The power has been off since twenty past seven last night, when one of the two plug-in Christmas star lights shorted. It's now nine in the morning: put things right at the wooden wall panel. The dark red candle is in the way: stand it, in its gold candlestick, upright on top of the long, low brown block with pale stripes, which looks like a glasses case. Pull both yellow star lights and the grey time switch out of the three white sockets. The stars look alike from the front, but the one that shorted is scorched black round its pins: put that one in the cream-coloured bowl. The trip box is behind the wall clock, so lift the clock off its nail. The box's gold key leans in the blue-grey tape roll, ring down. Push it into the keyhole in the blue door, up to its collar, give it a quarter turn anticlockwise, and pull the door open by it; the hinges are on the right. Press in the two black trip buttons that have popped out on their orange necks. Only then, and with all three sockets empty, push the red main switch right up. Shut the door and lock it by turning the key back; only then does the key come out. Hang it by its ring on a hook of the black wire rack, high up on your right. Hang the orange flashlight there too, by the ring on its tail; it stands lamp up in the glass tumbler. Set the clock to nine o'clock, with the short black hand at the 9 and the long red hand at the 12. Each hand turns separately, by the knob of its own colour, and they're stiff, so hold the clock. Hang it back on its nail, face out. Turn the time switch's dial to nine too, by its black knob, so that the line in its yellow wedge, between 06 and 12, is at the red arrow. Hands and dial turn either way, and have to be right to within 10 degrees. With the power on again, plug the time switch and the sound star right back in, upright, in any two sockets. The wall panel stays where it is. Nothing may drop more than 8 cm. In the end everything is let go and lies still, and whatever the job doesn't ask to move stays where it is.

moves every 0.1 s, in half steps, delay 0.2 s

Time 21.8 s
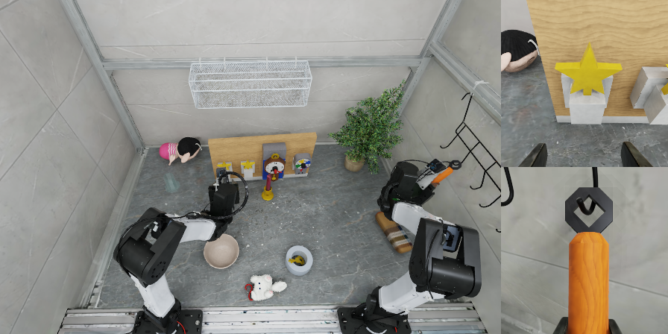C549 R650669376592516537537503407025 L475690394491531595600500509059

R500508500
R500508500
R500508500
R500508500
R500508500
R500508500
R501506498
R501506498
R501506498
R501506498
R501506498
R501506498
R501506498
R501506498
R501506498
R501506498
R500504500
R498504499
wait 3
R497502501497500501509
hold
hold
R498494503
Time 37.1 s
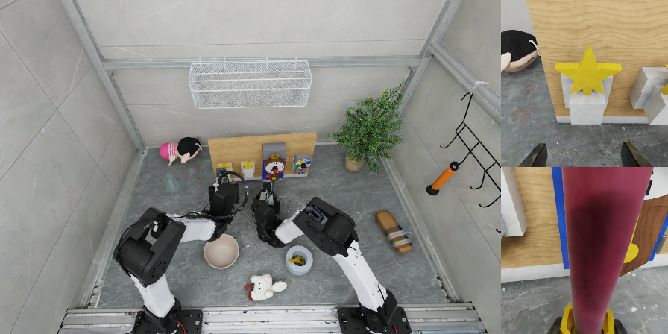C549 R515712399508519598600501492032 L475690394491531595600500509059

R501500498500500500495
R501500498500500500505
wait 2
R498480483
R498460467
R508440447498504499500
R514420435500508500500
R545416438504518505500
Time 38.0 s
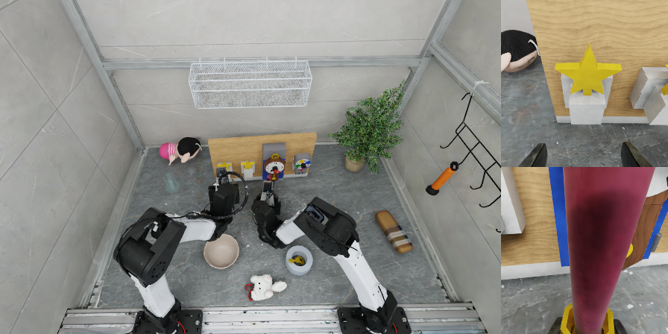C549 R517711396508521597600498492032 L475690394491531595600500509059

R578428444504526505500
R627456448502540504500
R655472446502548501500
R673474447503554502500
R682470448505558503500
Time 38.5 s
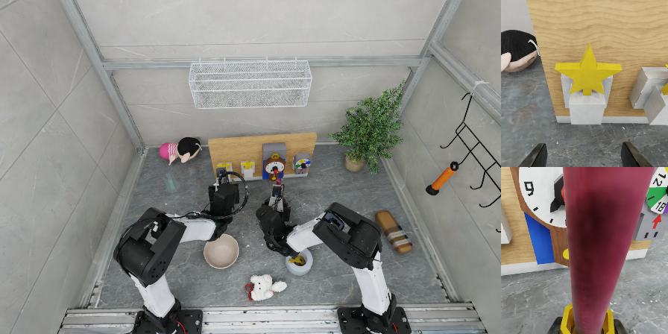C549 R530702384520521596598498480032 L475690394491531595600500509059

R680468444507558504500
R679470441507558504500
R679474437504558500500
R680478435504556498500
R679480432502556497500
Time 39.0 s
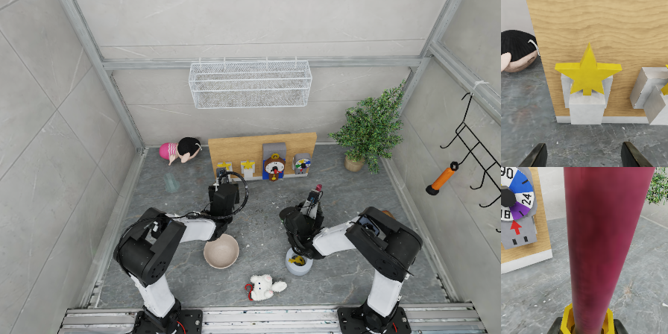C549 R564698375550521584586500449032 L475690394491531595600500509059

R679482430502554497500
R673482431503554495500
R672482430501552494500
R660480435501550494500
R648476442501544494500
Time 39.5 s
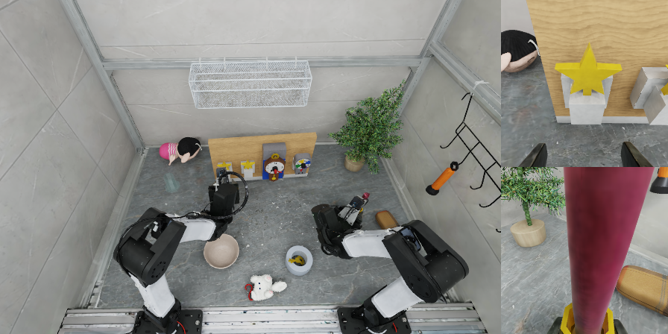C549 R601696363576522561562501422032 L475690394491531595600500509059

R614476457502534497500
R589480470502524497500
R545482486504510498500
R516486496
R502488501
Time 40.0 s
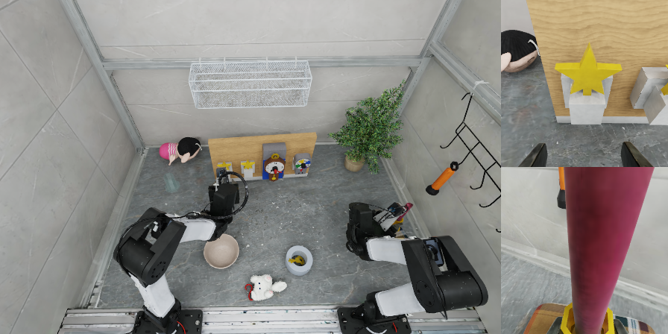C549 R625695354590520538539499408032 L475690394491531595600500509059

R500488500
R501490498
R500492496
R500494496
R501496498
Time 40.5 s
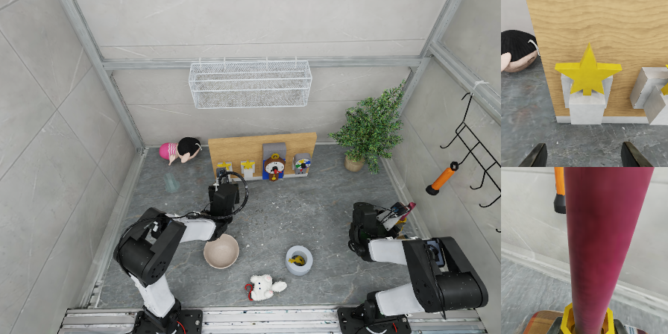C549 R625694354590519540541500409032 L475690394491531595600500509059

hold
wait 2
R504504500
R506508501
R508512502
R509518505
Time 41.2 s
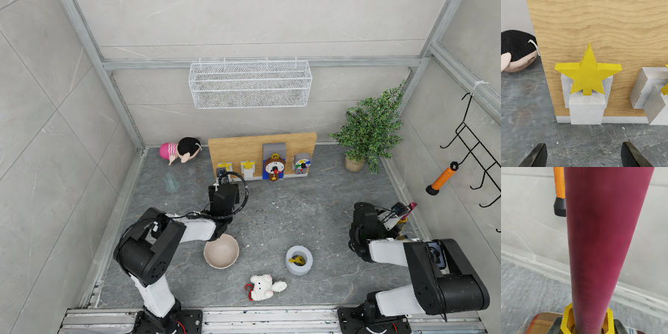C549 R626693354590518540540501408032 L475690394491531595600500509059

R509520505
R508518507
R508518507
R508518509
R507520508
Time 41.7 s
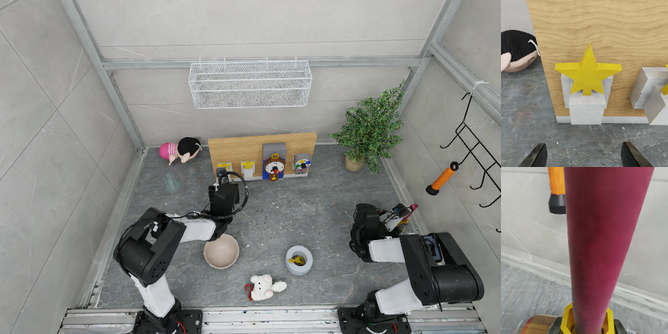C549 R628695354590518539539501408032 L475690394491531595600500509059

R507520508
R507520508
R507518508
R505518507
R503518506
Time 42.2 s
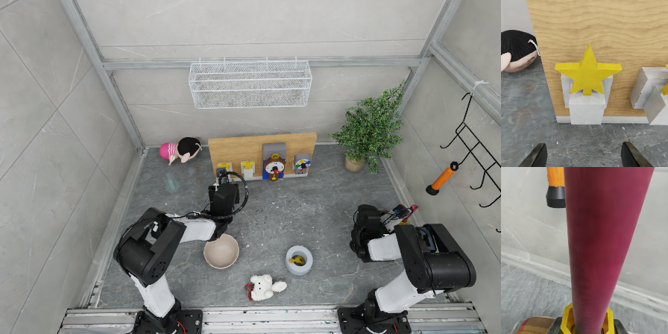C549 R629698355590518539539500408032 L475690394491531595600500509059

R502522504
R501524503
R500524504
R500522504
R500522504
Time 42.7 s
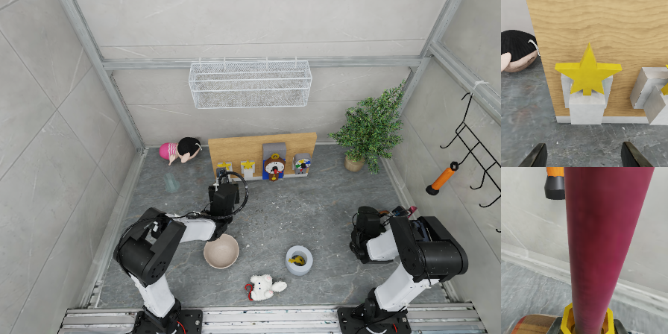C549 R630701355590518539539500408032 L475690394491531595600500509059

R501522503
R501522503
R501524503
R499524502
R500500500500500500500
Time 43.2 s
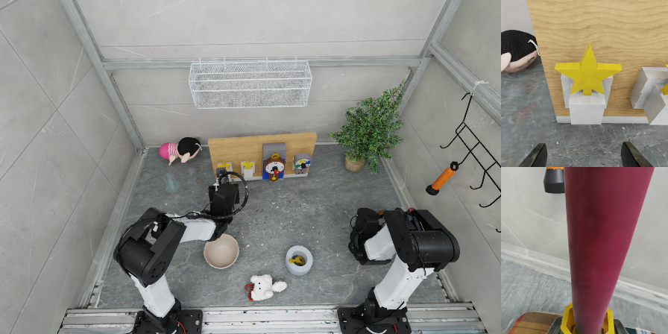C549 R630703356591517539539502408032 L475690394491531595600500509059

R500500500500500500500
hold
hold
hold
R500502500500500500534
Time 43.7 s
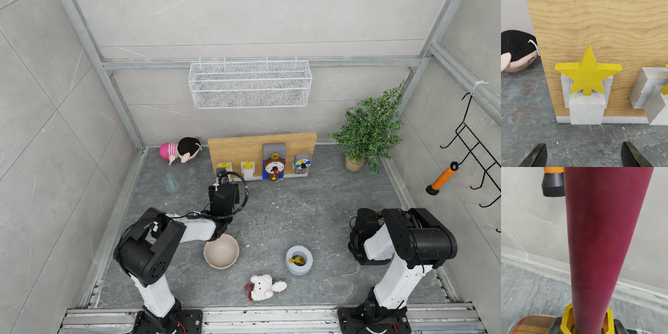C549 R630703356591516538538503408032 L475690394491531595600500509059

R500502500500500500534
R500502500500500500520
hold
R500504500
R500504500
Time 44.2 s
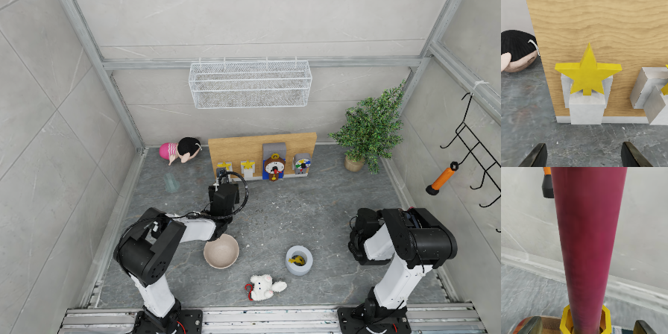C549 R630702356591516538538504408065 L475690394491531595600500509059

R478502490
R455498481
R431492472
R421486464499502502500
R426490476502498508500
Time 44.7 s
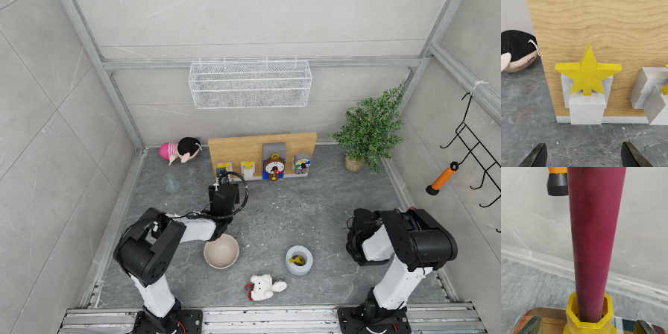C549 R624701355590516541541505409065 L475690394491531595600500509059

R433492489505492512500
R426494508509478521495
R417490528517468531495
R399482555527456541492
R386476575535448548495
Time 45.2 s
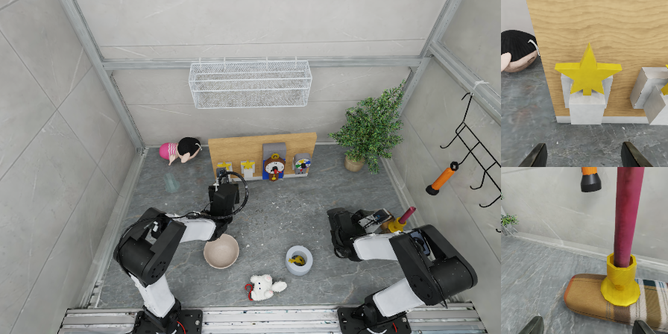C549 R607698357582521553550518416060 L475690394491531595600500509059

R374470587539444552493
R368464593543440554495
R362458596544438555493
R355454599546436556495
R351450599548434557493
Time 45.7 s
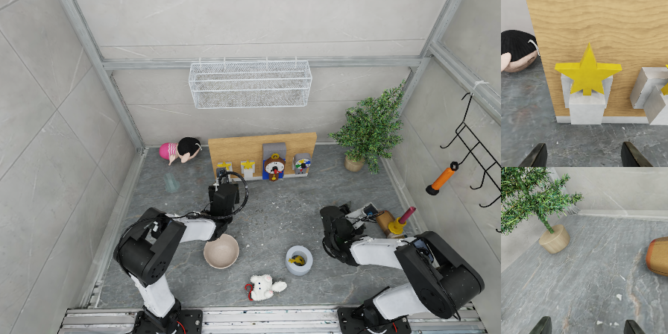C549 R587695370552527581563552442049 L475690394491531595600500509059

R348442597551432557495
R351436592552434558494
R355432585552436558500
R375432569546446549500
R397434554540454543500
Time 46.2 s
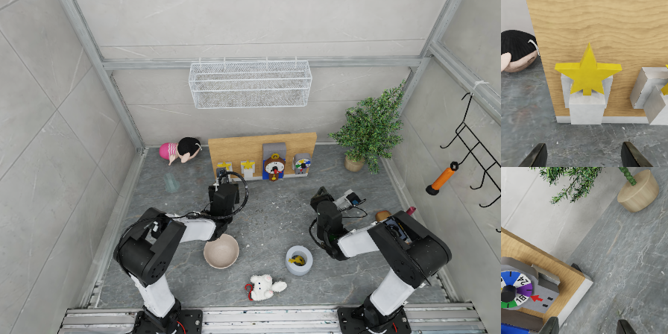C549 R563693387513516598556580479039 L475690394491531595600500509059

R432444530529468530500
R456460516519478520500
R474472506512486511500
R479480504509490508500
R483486506506492506500
